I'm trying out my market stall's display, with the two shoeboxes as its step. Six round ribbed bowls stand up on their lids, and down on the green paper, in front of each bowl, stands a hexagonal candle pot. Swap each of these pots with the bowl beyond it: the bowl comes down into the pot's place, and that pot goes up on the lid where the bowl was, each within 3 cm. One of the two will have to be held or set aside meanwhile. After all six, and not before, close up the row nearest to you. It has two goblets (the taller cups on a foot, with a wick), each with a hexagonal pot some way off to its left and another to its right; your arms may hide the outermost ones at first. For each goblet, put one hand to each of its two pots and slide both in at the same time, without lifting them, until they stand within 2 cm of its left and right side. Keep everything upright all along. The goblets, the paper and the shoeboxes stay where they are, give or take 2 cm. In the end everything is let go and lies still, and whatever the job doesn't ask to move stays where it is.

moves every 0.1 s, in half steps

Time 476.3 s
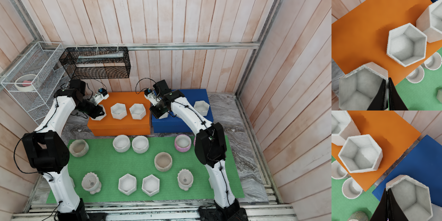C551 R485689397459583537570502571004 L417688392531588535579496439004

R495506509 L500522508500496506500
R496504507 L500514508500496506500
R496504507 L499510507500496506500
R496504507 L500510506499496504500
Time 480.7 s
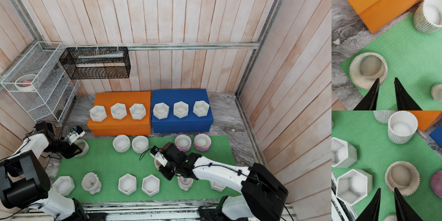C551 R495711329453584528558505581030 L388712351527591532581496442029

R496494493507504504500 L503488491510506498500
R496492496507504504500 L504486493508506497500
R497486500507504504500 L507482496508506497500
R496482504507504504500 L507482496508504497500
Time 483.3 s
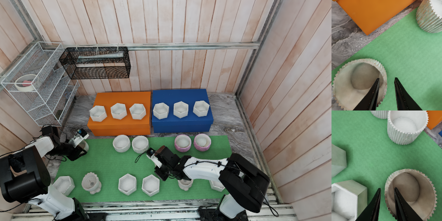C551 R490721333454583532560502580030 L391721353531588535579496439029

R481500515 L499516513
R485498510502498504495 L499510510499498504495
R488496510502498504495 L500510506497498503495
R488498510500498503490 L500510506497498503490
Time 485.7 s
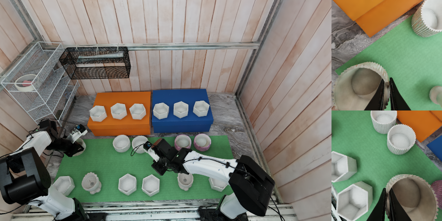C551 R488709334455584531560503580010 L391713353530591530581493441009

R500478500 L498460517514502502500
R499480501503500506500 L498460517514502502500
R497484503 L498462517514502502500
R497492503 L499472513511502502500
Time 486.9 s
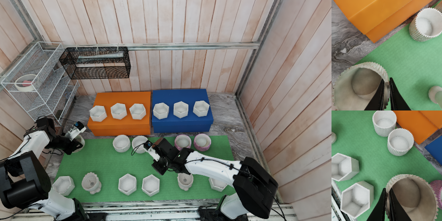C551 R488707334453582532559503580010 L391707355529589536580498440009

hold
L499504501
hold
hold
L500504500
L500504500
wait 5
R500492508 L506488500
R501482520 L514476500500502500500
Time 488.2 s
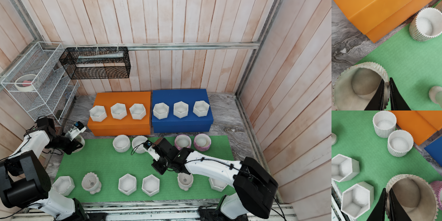C551 R487705335452581532559503581010 L391707355530589535580497440009

R504464539 L527450501500504500500
R512456555 L542428499
R516448570497498492500 L559402495499506501500
R517444576494496489500 L568384489499504501500
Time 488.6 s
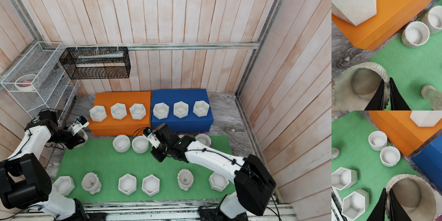C551 R486693347450579536561503579010 L398697358532588535576499435009

R518452569491494489500 L572404485496504502500
R519464556491494489500 L572434479493502502500
R521490528488492489500 L553470473489498500500
R517516514487492488500 L550496476490498502500
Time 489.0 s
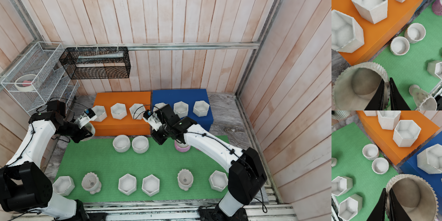C551 R487683359450578538561501579010 L410687359535588533571498430009

R515534514486494489500 L552504486494500503500
R512564508487496491500 L539532490
R510584507490496493500 L525560491500496506500
R508600497494496495500 L503584491500492506500
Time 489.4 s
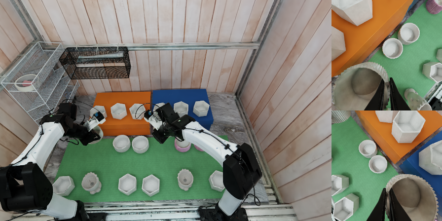C551 R488689362452581534560503580010 L419693356537589528569494428009

R505612494496496496500 L490588499502492507500
R503612497 L488582507507492507500
R501604501 L488584513509494505500
R499598504 L489592512507494507500
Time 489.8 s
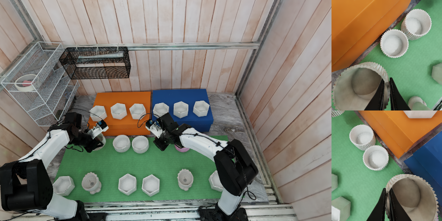C551 R489705360453583532559503580010 L419707355536589528569494428009

R500574503 L489572512506494505500
R500564503 L490560510506494505500
R501558501 L489550512506494505500
R504556498 L490548507504494507500
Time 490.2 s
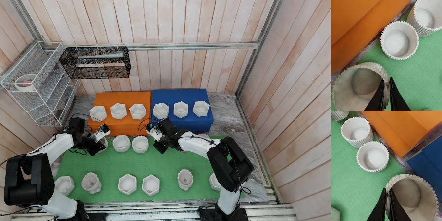C551 R488713362452581533559502581010 L418715356536588530570496428009

R508558494 L490548502500494506500
R510550493 L490540499500494506500
R510544493 L490532499500494506500
R510536493 L490524496500494506500
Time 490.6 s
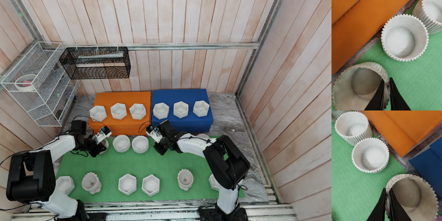C551 R487716362451581534559502581010 L418720357536588531570497429009

R512532490494500497500 L490520493499494504500
R514530488493500496500 L491516492499494504500
R515532487493500496500 L491516489496496504500
R515532487493500496521 L491516489496496504522
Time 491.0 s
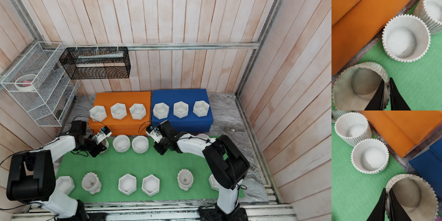C551 R487717362451580534559502580013 L418720358535588532570498429012

R515532487493500496521 L491516489496496504522
R514530485491498495513 L494516489496496504513
R511526486491498495500 L495514487494496503500
R508518488493498496500 L497508492
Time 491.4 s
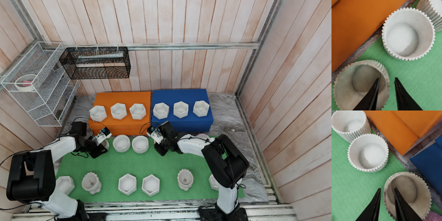C551 R488719362451581533559503581029 L417722357534589532571498430029

R507512490496500496500 L496502496
R512496487 L494490492
R517484485 L493478488
R526458478 L482454478
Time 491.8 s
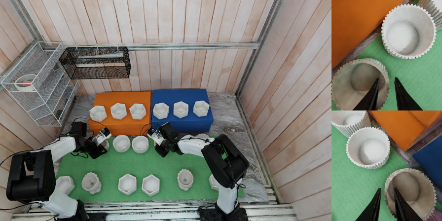C551 R489720360453582531559503581029 L417721355533589530572497430029

R533432471 L474430473
R524428460499510499500 L462424462500492500500
R508436453494516497500 L458430455499488501500
R488462442487526493500 L453454439493480502500
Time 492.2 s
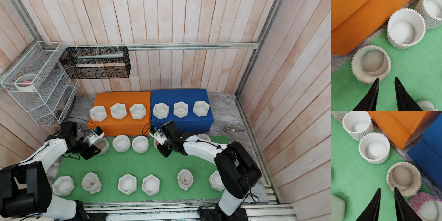C551 R493712356453582532561504579029 L412713351531589533576498435029

R474480432483534489500 L447472431487472502500
R474480448488534492500 L457488438486476503500
R472470460490540493500 L455498431483472503500
R470468461490546493500 L452498428482470502500
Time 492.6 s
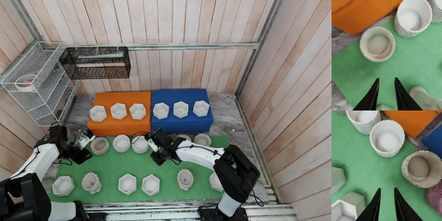C551 R487712344462588528570508571029 L403710342524592532585497447029

R473470467493542493500 L455496434484470502500
R470480456491542492500 L454494432486470503500
R477490451487548488500 L455494428484468502500
R479490458490542488500 L460496435486472500500
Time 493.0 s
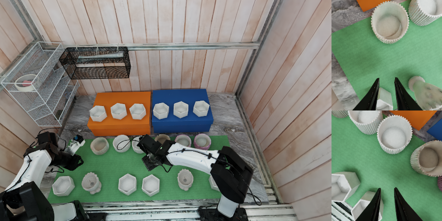C551 R480710336470591527581509558029 L394709333516594530593496463029

R476486455488544489500 L457496432486470500500
R477484454488546489500 L455496428484468502500
R482484458491542489500 L461496433486472500500
R477486451490542488500 L461494433486472503500
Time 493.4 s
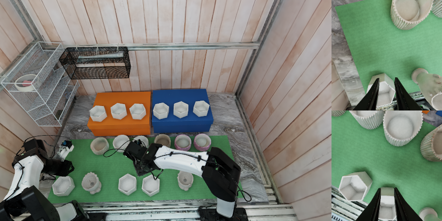C551 R474709328478595524590510543029 L386709325510596527598496481029

R480488448490546485500 L460496429484470502500
R482488455493540488500 L464496436487474502500
R487488455493538488500 L467496439486476500500
R494486459494536486500 L474496446489482500500
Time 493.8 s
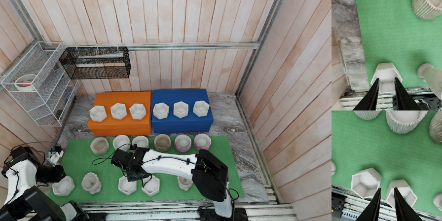C551 R469709320485597520596509527029 L379709316504597523600496498029

R492484465495534487500 L476496450489484500500
R495486468497528489500 L479494458490488502500
R502488474498522490500 L486492468493492502500
R504488479498520490500 L489492473494494503500
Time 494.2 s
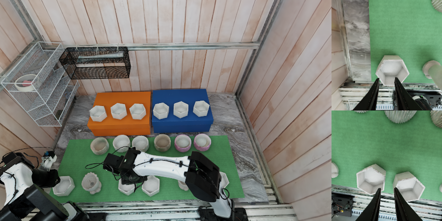C551 R466708316490598518598507517029 L376709311502598520600497507029

R501488482500516492500 L491490478496494502500
R498490479500514492500 L489490479496496502500
R499490477498512493500 L489490479496496502500
R496490477498512493500 L488488481496496502500
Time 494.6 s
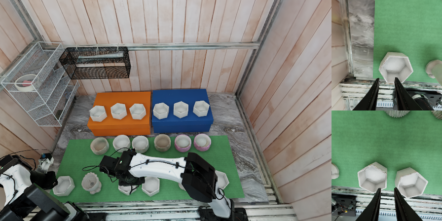C551 R465708313494598516599505509029 L374709308500598518599498512029

R498488479498512493500 L490488482496496502500
R499488483500510494500 L491488486
R505490486501506493500 L494488492
R508490491503504494500 L497488494
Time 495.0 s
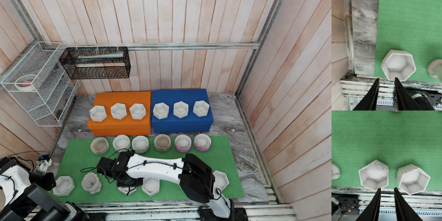C551 R464708312495599515600504505029 L373710307499599516599498514029

R505490494503502494500 L498488496
R505490494 L498486496
R504490493 L499488499
R504492496 L499492499
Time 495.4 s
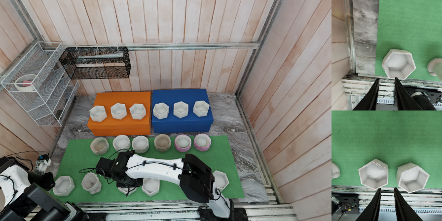C551 R464707311496599514600503505029 L372708306499599516599498514029

R504496498
R504498504
R503500506
R500500506
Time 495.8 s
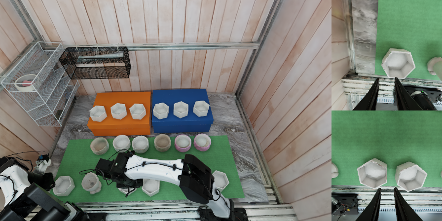C551 R464707310498599515600502505030 L373708306500599516599498513029

hold
hold
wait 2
R497506503 L499500499501488501500
R497512503 L501500496501478501500
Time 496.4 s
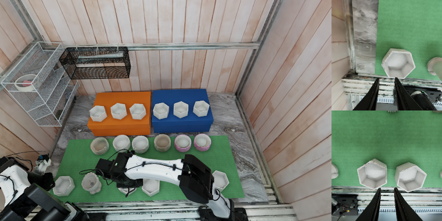C551 R464707311498599516600501505030 L373708306500599516599498513029

R496524507 L501504490501462501500
R496536510 L504508487501452499500
R499548510 L505518483500444497500
R502554510 L508526480498442496500
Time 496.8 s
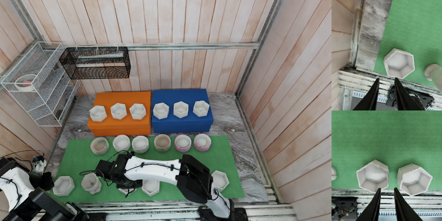C551 R463711311498599516600502505030 L373707305495599516594499534029

R502552513 L504546487498450496500
R499548516 L500560494500458497500
R499542516 L496570502499472499500
R500538514 L492572509500482500500
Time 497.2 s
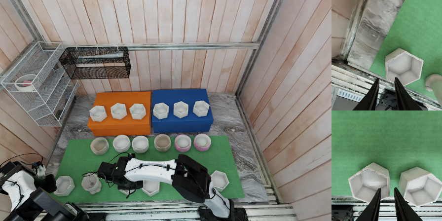C551 R463717312498599516600502505030 L374714304494599514586498550029

R503532511 L490562510501490501500
R505528510 L490550510501494501500
R505522510 L493532510
R506516508 L496522507
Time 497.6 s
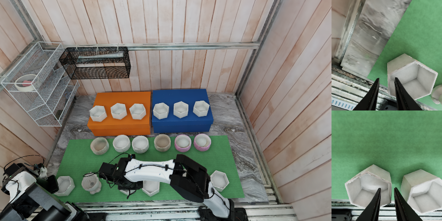C551 R463719313497599516600502505030 L372720305493599515585498553029

R507514507 L503518503
R510512507 L507518498
R510512507500498500495 L508518497497498497495
R510512507500498500495 L511518497497498497495
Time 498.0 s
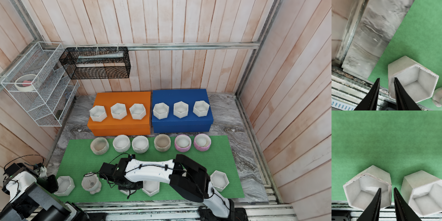C551 R463721313497599516600502505027 L371721305492599515585499553026

R509506505500498500490 L508516497497498497490
R499498504500500503490 L504508498499498499490
R496494502500500503490 L500504500500498500490
R499494499500500503492 L500502500500500500492
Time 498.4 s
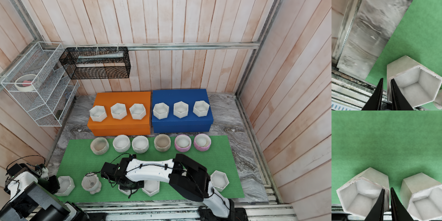C551 R464722314497599516600502505012 L372722305493599514584498554012

R499494499500500500495 L501500499500500500494
R500494497
R500494500
R500494500
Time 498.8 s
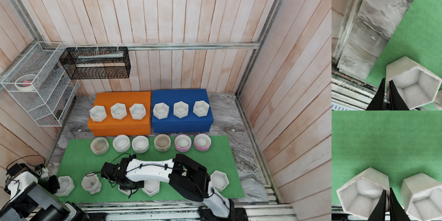C551 R464722314497599516600502505009 L372722305493599515584498554006

R501494499
R500494500
R487494499 L507500501500510500500
R476494499500502503500 L510500504500520500500
R462496500 L517500508500534500500
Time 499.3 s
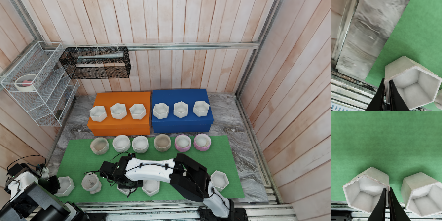C551 R462719314496598517600503505009 L373722305493599514586499551006

R456510497499506499500 L522498515500544500500
R455520496498506496500 L527498518500552500500
R454524493497506494500 L532498519501554499500
R457522487497506494500 L537498519503556497500
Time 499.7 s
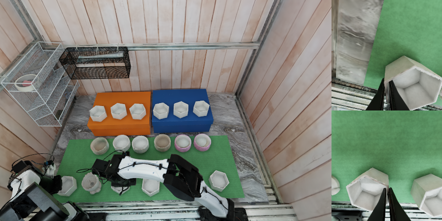C551 R454718316495598517600504503009 L375722307495599514595501530006

R457518487498504496500 L543498518504556496500
R473520485498504496500 L536498514504542496500
R478522485498502493500 L537498510503532494500
R480522486498502493500 L538498509503524494500
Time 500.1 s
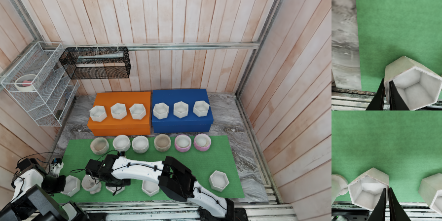C551 R449718316495598517600505502009 L378722308497599515599501512006

R474522490498502496500 L540498507503520494500
R481524488 L536498506503516494500
R484524488498502493500 L530498503503510494500
R484524488498502493500 L530498503503508494500
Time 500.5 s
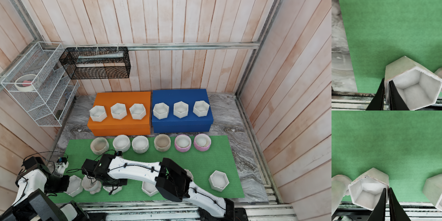C551 R445718316496598517600504501009 L383722309498599516600501504006

R481524488 L530498503503506494500
R485526486 L531498502501504493500
R488526486 L524498501501500493500
R494526486 L518498501501500493500
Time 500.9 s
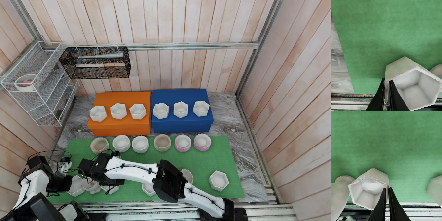C551 R443717316496598517600504501009 L385722309499599516600501501006

R498528487 L514498500
R498526487 L513498501
R498526487 L513498501
R498526487 L513498501
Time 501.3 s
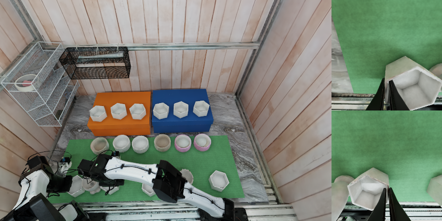C551 R443718315497599517600503501009 L386722309499599516600500501006

R500524489 L510498501
R500516494 L507498501
R499504499 L504498501
hold
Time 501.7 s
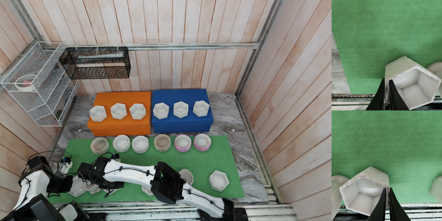C551 R443721314499599516600501501009 L387722309502599516600498501006

hold
hold
hold
hold
R500500503500500503522 L497500503500500503524
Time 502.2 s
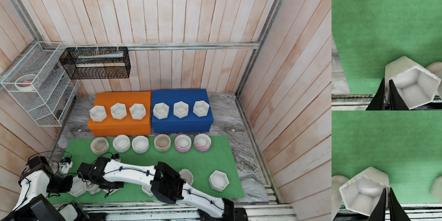C551 R443721314499599516600501501013 L387722309502599516600498501012

R500500503500500503522 L497500503501500501524
R501500501501500501512 L497500503500498503513
R501494501
R501492501
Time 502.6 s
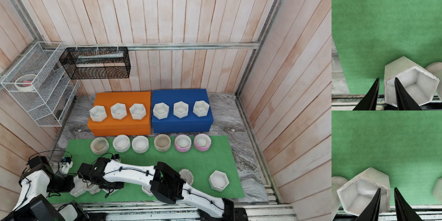C551 R442722314498599516600502501030 L388722309502599517600498501029

R501492501 L496500499
R501476499 L496492496
R500460497 L497482494
R508432491 L497464492
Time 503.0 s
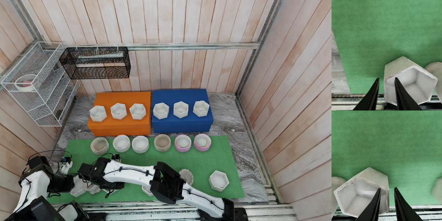C551 R443722314499599516600501500030 L388721309502599517600498502029

R515408487 L497448492
R532406495500498503500 L498428496
R545412504 L504422496
R566434515500496500500 L520428502
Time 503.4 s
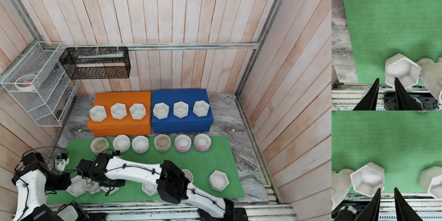C551 R447710313497599517600503501030 L388711310500598519600500502029

R580458523 L534438510494502497500
R567478528 L534456510494500497500
R560480532502494504500 L532458513496496499500
R559480531502492507500 L533458517494494500500
